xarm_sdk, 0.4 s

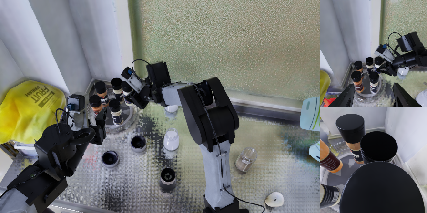R 468 10 78, 46 67 -58, 84 -55 3, 37. L 275 97 256, 95 -28 -16, -28 -96 -1, 59. Camera -139 -46 805, 60 -6 -80, -10 -100 0
right.set_servo_cartesian([468.2, 10.2, 78.4, 177.3, -54.7, 59.0])
right.set_gripper_position(344)
left.set_servo_cartesian([275.2, 96.7, 256.0, -177.8, -80.8, -18.6])
left.set_gripper_position(544)

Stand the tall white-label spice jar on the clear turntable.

right.set_servo_cartesian([454.6, 17.0, 60.4, 181.6, -53.8, 58.3])
right.set_gripper_position(0)
left.set_servo_cartesian([275.2, 96.8, 255.8, -178.5, -80.8, -17.9])
left.set_gripper_position(548)
